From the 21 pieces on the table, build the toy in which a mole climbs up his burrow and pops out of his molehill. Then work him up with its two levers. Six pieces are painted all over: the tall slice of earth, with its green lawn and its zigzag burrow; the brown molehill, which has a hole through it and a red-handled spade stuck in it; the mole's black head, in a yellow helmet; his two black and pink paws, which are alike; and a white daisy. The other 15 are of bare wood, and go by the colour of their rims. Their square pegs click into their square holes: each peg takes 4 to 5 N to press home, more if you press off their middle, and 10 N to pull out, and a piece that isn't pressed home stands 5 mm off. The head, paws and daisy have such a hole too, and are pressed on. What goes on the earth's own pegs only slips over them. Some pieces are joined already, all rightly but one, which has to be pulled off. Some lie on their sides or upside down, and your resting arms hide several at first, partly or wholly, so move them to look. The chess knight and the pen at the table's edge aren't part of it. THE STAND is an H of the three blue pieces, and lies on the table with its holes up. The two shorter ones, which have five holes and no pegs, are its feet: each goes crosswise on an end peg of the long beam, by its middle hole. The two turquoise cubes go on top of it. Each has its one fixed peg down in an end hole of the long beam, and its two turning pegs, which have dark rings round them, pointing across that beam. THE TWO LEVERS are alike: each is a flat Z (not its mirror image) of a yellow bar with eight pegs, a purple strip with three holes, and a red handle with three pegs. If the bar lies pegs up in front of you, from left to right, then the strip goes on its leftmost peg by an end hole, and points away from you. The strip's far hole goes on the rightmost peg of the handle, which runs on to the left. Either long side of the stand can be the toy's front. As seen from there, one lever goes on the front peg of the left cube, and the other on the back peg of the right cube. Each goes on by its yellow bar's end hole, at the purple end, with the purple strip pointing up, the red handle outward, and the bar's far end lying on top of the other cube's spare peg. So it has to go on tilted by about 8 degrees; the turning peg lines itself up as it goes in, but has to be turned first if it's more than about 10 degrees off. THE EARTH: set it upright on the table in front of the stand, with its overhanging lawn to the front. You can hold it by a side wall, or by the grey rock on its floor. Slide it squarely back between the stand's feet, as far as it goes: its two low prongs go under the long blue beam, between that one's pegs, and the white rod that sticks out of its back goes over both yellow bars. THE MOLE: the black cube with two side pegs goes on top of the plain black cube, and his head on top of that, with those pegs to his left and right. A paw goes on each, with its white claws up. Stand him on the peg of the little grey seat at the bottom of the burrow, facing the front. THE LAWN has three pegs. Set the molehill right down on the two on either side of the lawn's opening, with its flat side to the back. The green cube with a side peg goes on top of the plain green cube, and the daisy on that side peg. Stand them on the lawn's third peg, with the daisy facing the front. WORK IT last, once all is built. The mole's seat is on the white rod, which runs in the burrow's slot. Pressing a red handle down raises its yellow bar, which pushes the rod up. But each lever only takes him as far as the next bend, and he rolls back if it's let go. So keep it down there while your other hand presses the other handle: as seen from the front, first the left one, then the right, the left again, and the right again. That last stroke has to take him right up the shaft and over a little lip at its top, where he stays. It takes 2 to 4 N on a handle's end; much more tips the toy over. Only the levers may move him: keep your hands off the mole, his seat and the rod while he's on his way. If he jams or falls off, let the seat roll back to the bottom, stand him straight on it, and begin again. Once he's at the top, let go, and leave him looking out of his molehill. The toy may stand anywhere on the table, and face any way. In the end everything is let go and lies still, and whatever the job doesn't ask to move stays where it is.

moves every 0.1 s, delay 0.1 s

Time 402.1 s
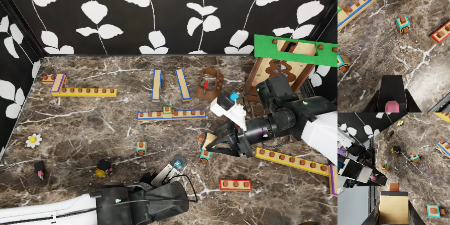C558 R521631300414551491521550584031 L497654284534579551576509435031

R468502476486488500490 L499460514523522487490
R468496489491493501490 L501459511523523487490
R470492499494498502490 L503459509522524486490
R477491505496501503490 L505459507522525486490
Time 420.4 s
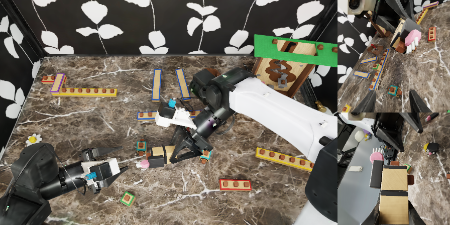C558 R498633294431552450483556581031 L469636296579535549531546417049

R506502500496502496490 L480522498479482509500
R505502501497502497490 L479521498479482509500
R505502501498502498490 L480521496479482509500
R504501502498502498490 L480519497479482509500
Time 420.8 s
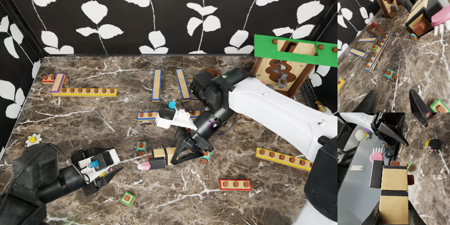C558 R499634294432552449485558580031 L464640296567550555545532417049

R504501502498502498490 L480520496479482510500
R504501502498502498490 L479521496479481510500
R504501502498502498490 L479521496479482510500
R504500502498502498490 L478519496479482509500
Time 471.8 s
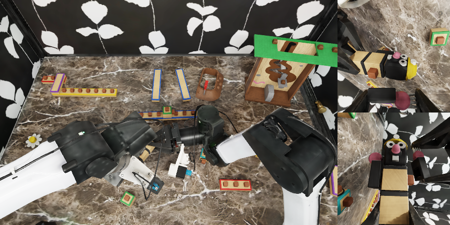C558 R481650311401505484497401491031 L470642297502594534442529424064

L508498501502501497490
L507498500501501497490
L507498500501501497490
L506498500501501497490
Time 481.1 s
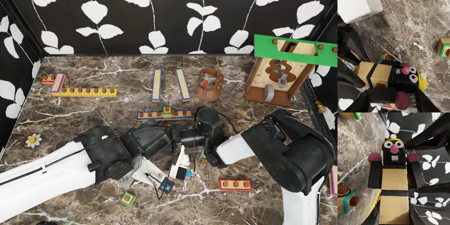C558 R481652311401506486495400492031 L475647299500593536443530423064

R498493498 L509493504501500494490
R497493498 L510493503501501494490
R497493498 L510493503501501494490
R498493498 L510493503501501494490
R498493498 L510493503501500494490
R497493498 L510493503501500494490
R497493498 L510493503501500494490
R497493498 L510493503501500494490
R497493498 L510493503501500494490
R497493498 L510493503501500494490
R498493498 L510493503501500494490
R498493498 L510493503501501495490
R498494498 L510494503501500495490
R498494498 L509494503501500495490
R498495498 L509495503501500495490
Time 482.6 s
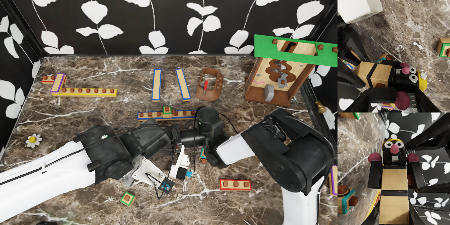C558 R481652311401506486495400492031 L475647299500593536443530424064

R498495498 L510495503501500495490
R498495499 L510495503501500495490
R498495498 L509495503501500495490
R498495499 L509495503501500495490
R498495499 L509495503501500495490
R498495498 L509495503501500495490
R498495498 L509495503501500495490
R498495498 L509495503501500495490
R497494498 L511498502502500497490
R497493497502499502490 L513501502502500500490
R497492497503499502490 L510502502500499506490
R497491498503499502490 L507503502499497513490
R498491498503499502490 L503505501498497517490
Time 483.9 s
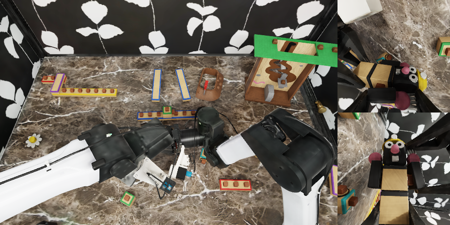C558 R481652311401506486495400491031 L476647298496594535442526423064

R499490498503499503490 L500507500499497518490
R498490498503499503490 L499507500499498514490
R498489498504499503490 L499507500499498512490
R498480498507498505490 L499514497497498508490
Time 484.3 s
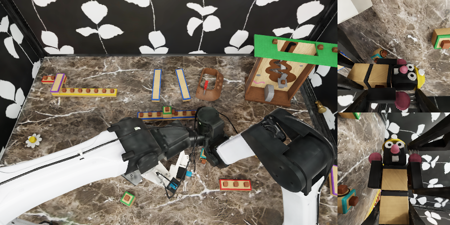C558 R481652311401506486495400492031 L476647299480592533440515421064

R497471497510497508490 L499520496496499505490
R496459496513496511490 L501524493494499506490
R495448495517495514490 L503528491492499508490
R495449495517495513490 L500526490492500503490
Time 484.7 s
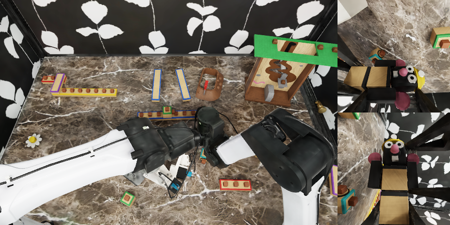C558 R481652311401506486495400492031 L476648299475591532440512421064

R495449495517495513490 L496527489492501497490
R495449495517495513490 L497527490493501498490
R495449496517495513490 L501525490491501502490
R498462497512497510490 L502518494493500504490
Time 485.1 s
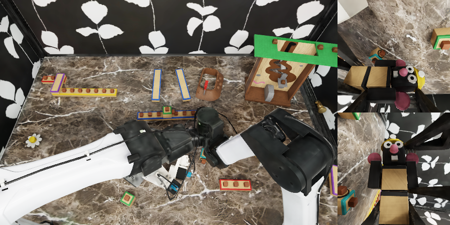C558 R481652311401506486495400491031 L475648298477591534441514421064

R499475498508498507490 L502512497495500503490
R499475498508498507490 L501512497496501502490
R500485499505499504490 L501507499498501501490
R501492499502499502490 L501503500500501501490
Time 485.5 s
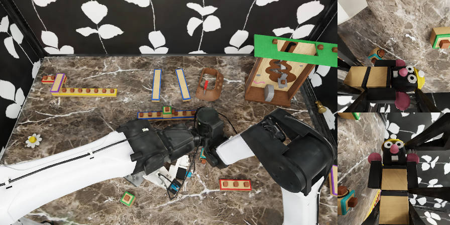C558 R481652311401506486496400491031 L475648298476591533440513421064

R501498500500500500490 L501500502
R501501500 L501499502501501500490
R502505500498501499490 L501497503502501500490
R503509500497501498490 L501496504
R503512500496501497490 L501495505503501500490
R504514500495501496490 L501494505504501500490
R503511500496501497490 L501496504503501500490
R502508500497501498490 L501497504
R502505500498501499490 L501498503502501500490
R502505500 L501498503
R502505500 L501498503
R502505500 L501498503
R502505500 L501498503
R502505500 L501498503
R502505500 L501498503
R502505500 L501499503
R502505500 L501499503
R502505500 L501498503
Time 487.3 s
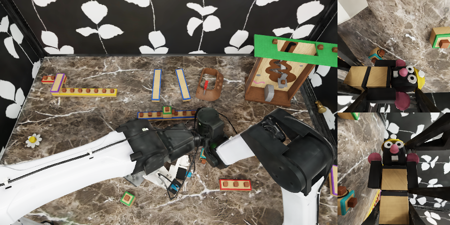C558 R481652310401505486496400492031 L475648298476591533440513421064

R501505500 L501498504
R501505501 L501498504
R501505501 L500498504
R501505501 L500498504
R501504501 L500498504
R501504501 L500498504
R501505501 L500498504
R501504501 L500498504
R501504501 L501499503
R501505501 L500499502502500500519
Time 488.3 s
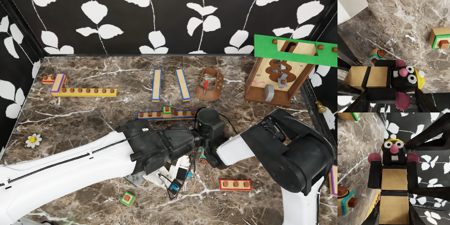C558 R481652310401505486496400492031 L476648298476591533440513421064

R501505500 L500500500502500500519
R501505500 L500500500502500500517
R501506501 L496500497
R501506501 L497493495
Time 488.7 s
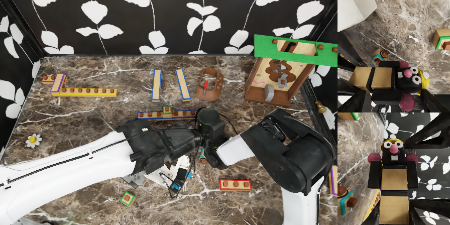C558 R481652310401505486496400491031 L477648299478591534440515421081

R501506501 L499485492
R501506501 L496472490500497501500
R501508501497501497490 L490462488500494501500
R501511503496501496490 L472471494500488500500
R501512505496503495490 L453484497499484500500
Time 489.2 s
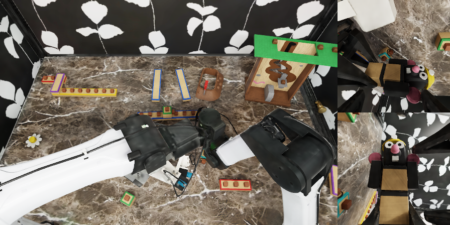C558 R481650309401503483499401489031 L480641299482591537443521420081

R501512507496504495490 L446493497498484501500
R499513508494506494490 L442499500497482500500
R497513507492507493490 L447501501497483499500
R496514507491508493490 L453503501497484498500
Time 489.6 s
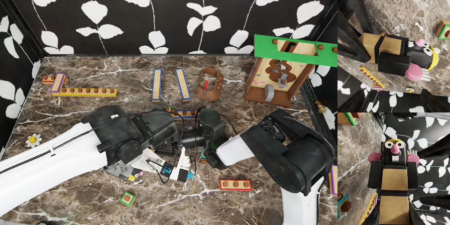C558 R481650308402503481499401489031 L468639302480592535458525412081

R494514508487510492490 L453503501498484497500
R493515510484512490490 L454503501498484496500
R494515511484513490490 L457503500498486497500
R492516511482515489490 L457503501498486497500
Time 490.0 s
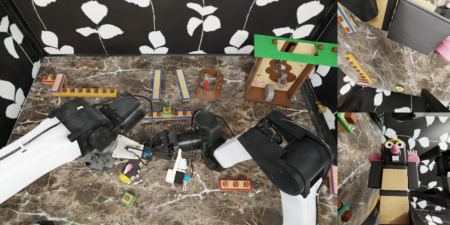C558 R478651306402504482497400497031 L454640306479592532478528406081

R491516511480516488490 L457504501498487496500
R492517510480516487490 L459505499497488496500
R492518510479517487490 L459505499497487496500
R493519511478518486490 L461505500497487495500
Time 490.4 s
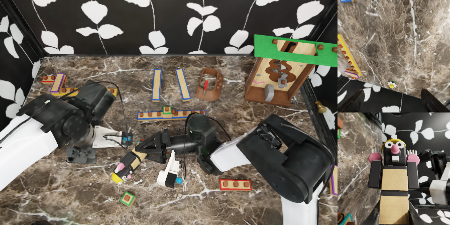C558 R474651305401507487492401510031 L441642311479593530497530405081

R494521512479517486490 L464505499497488495500
R494522512479517486490 L463505499498488494500
R494522512479517486490 L463505499498488493500
R494520512481516487490 L466505498498489494500
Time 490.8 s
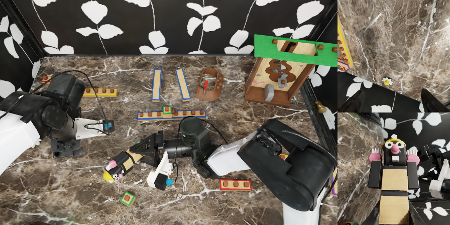C558 R470653304401513494486405528031 L428643315479594528515531406081

R493517512481516487490 L467506499498488493500
R492514513481517487490 L467507500497488492500
R493512514483516487490 L469509500496488492500
R493512513483516487490 L469509502496488492500
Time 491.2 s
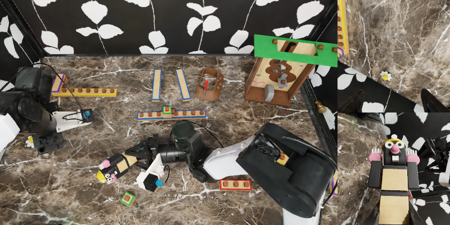C558 R467655303402520499482413545031 L415644318480594527533533411081

R493515513482517487490 L469505505498488492500
R494516513483516487490 L471501506499488492500
R494516511482516486490 L470500507500487492500
R494515512481516486490 L470501508500487491500
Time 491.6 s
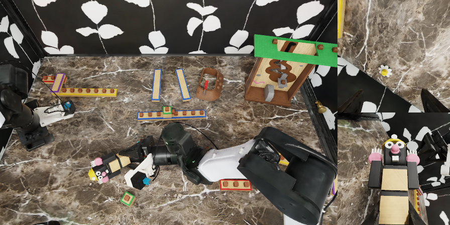C558 R462656302404527503480422560031 L403647321482595524548530418081

R496513512484515487490 L474502505500488491500
R495514510482516486490 L481501503499491492500
R494515509480517485490 L489500501499493493500
R491515508478518484490 L497498499498496494500
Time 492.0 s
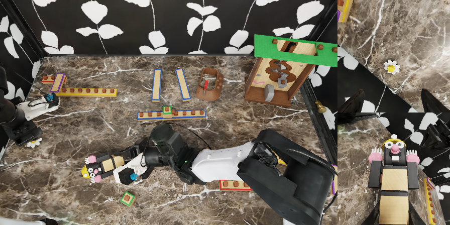C558 R458658302406535506481435574031 L392648325484596524560529425081

R491516508477519484490 L501498496498497495500
R493520508476519482490 L504499493497498496500
R495525507475519481490 L505499492497498496500
R496530507475519480490 L505499492497498496500
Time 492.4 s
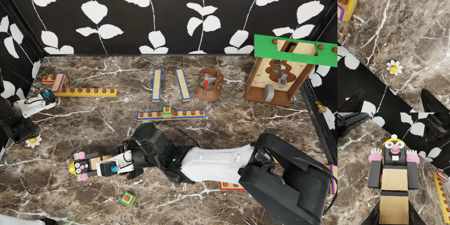C558 R451655301410542508486453587031 L391648326485596525561529426081

R497536505474518479490 L505499492497498496500
R498541504474518478490 L505499492497499496500
R500540504475517478490 L504499492497499497500
R502539504478516479490 L504499492497499497500
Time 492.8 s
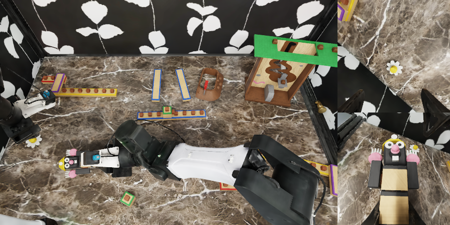C558 R445656300415552506493476597031 L391648326485596525562528427081

R503539504480514480490 L504499492497499497500
R508541505486511482490 L504499491497499497500
R512541506492509485490 L504499491497499497500
R514539506496507487490 L504499491497499497500
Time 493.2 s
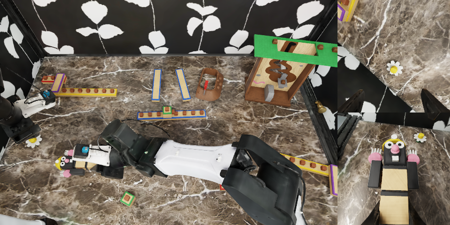C558 R441661299420560503500495600031 L391648326486596525562529427081

R513535507499505488490 L504499491497499497500
R513535507500504489490 L504499491497499497500
R513532507500504490490 L504499491497499497500
R512532508501504490490 L504499491497499497500
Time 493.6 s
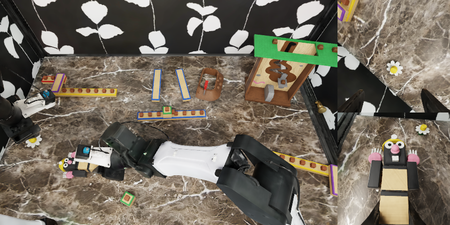C558 R442664299421562502502498600031 L391648326486596525562528427081

R512531508501503491490 L504499492497499498500
R512531507502503491490 L503498495
R513529507502503491490 L502497498
R513527507502503491490 L501497499
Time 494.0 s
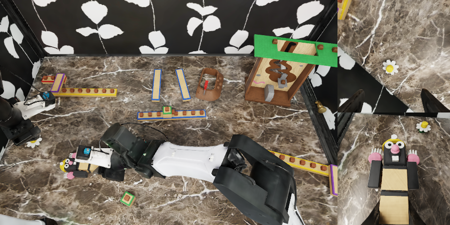C558 R442666299422562502502499600031 L392648324488597522563525426081

R513526507502503491490 L501498500
R513526507501503491490 L501498500
R513526507501503490490 L501498500
R513527507501503490490 L501498500
R513526507501503490490 L501498500
R513526507501503490490 L501498500
R513526507501503490490 L501498500
R513526507501503490490
R513526507501503490490
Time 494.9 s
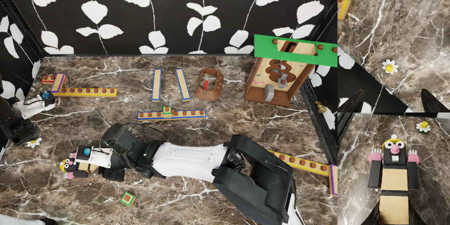C558 R442666299421562503502499600031 L392648324488597522563525427081

R513524506501503491490
R510516505501502493490
R506508504501501496490
R504504503
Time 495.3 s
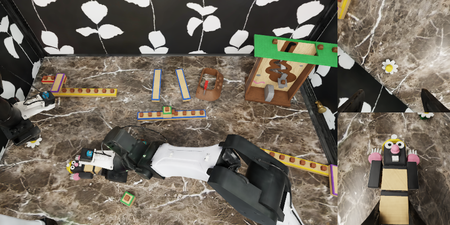C558 R444672300426567504504499600031 L392648324488597522563524427081

R504503503
R503502502
R503502502
R503502502
R503502502
R503502502
R502502501
R502501501
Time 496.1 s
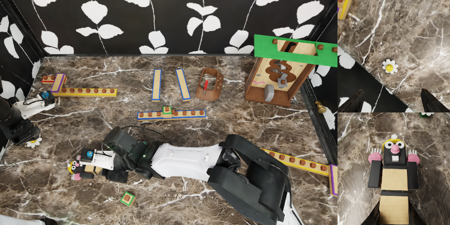C558 R444672300427568505504498600031 L392648324488597522563525427081

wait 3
R500505501
R500509501501499500490
R500511501
R500512501
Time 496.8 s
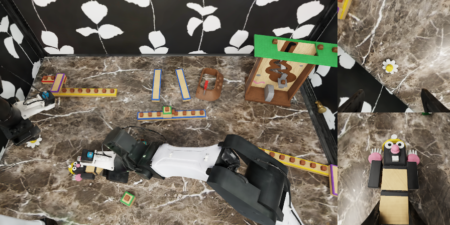C558 R445674299427569504504498600031 L392648324488597522563525427081

R499510501
R498509502501499503490
R498506502501499503490
R498505502
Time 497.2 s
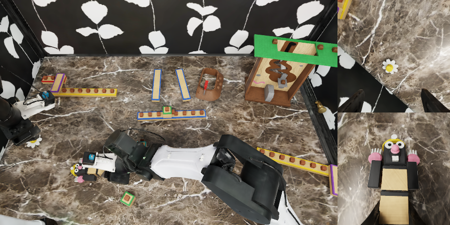C558 R445677299428569504503497600031 L392648324488597522563525427081

R499504501
R499504500
R499503500
R500503500
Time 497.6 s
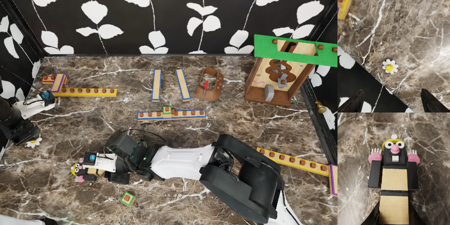C558 R445678300427568505503496600031 L392648324488597522563525427081

R500503499
R500503499
R500503499
R500503499
R500503499
R500502499
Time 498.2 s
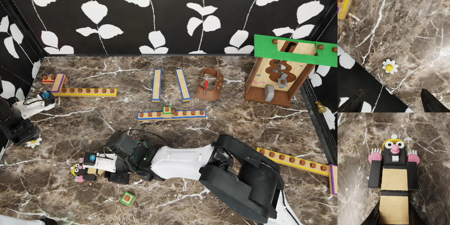C558 R444678300427568505503496600031 L392648324488597522563525427081

R500502499
R501502499
R501502499
R501502499
